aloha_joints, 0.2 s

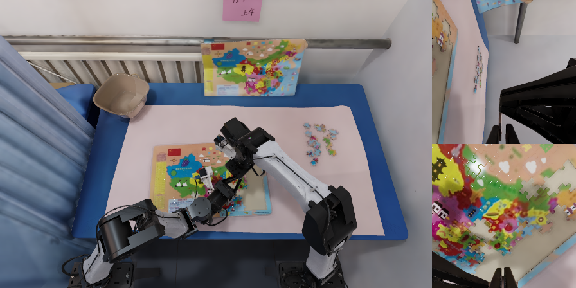R joints 34 111 95 -67 -1 -11, 328 -113 116, 9 10 -99, 70 -71 0, 4. L joints -62 127 53 74 -17 -90, 297 -114 106, 70 -71 -1, 0 -1 100, 8. Camera 24 -48 904, 45 1 -89, 0 -100 -2
[-1.084, 2.224, 0.927, 1.286, -0.290, -1.569, 0.08, 0.596, 1.939, 1.658, -1.162, -0.025, -0.186, 0.04]

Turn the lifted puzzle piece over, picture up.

[-1.084, 2.223, 0.927, 1.283, -0.290, -1.569, 0.00, 0.595, 1.932, 1.648, -1.153, -0.026, -0.193, 0.00]
